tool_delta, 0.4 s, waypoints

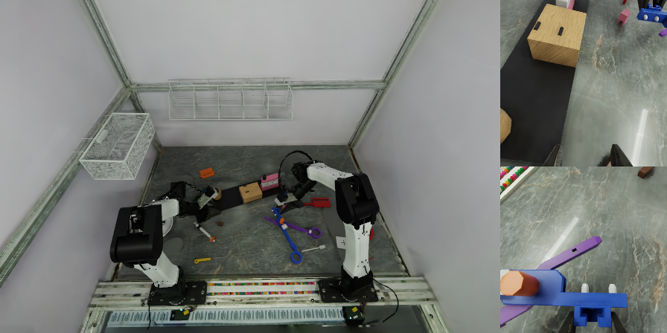R 140 800 417, -61 69 -38, -52 1 85, 26. L -140 804 419, 78 56 29, 44 -17 -88, 39. Camera 871, 1 77 64, 100 -1 0

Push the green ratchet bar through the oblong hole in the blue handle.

R500500500500500500488 L455437436553492475501
